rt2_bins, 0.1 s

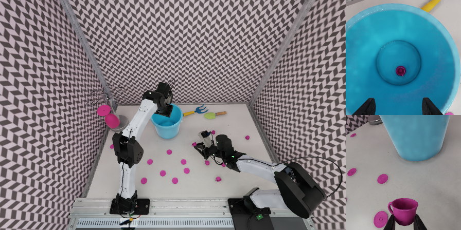R 288 -60 123, 49 73 -48, 72 -65 -24, 21. L 458 124 234, 41 -14 -90, -34 -94 -1, 52. Camera -102 65 887, 64 2 -77, 0 -100 -2

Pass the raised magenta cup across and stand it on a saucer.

0 128 128 128 128 128 128 213 121 121 129 122 134 125 112
